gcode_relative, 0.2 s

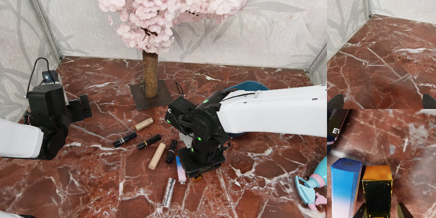R 219 -39 18, -2 -1 -100, 39 -92 0, 34. L 378 365 91, 85 33 -41, 36 -93 -1, 96. Camera -29 45 541, 67 3 -74, 7 -100 2

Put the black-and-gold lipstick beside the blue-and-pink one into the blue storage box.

T1 G91 G1 X0.0 Y0.0 Z0.0 A0.0 B0.0 C0.0 S34.6
